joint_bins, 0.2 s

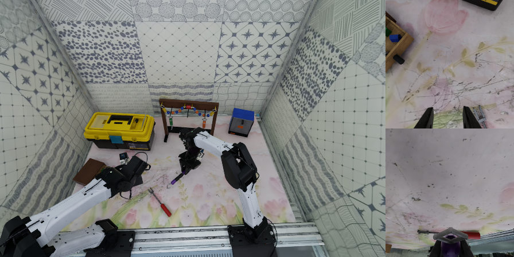R joints 35 123 98 -69 -25 79, 284 -17 74, -30 31 -90, -71 -71 -1, 16. L joints -37 65 45 -52 -30 -50, 233 234 130, 49 21 -85, 32 -94 -4, 32. Camera -97 -28 876, 64 -4 -77, -4 -100 2

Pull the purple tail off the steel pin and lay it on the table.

128 128 128 128 128 128 4 119 127 131 129 136 146 97
